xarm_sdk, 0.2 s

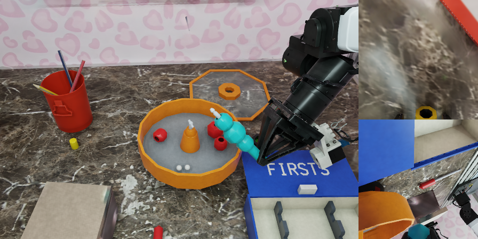R 271 -147 131, -34 59 -74, -91 1 42, 15. L 208 409 16, 8 14 -99, 82 -57 -1, 32. Camera -56 19 543, 71 -4 -70, -6 -100 0
right.set_servo_cartesian([271.4, -146.8, 131.4, 150.2, 31.9, -107.5])
right.set_gripper_position(136)
left.set_servo_cartesian([208.3, 409.4, 15.5, -179.3, -9.5, 55.3])
left.set_gripper_position(280)

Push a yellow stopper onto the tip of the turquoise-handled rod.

right.set_servo_cartesian([271.6, -146.5, 131.5, 150.2, 31.9, -107.5])
right.set_gripper_position(2)
left.set_servo_cartesian([210.2, 410.0, 16.5, -179.7, -9.6, 55.1])
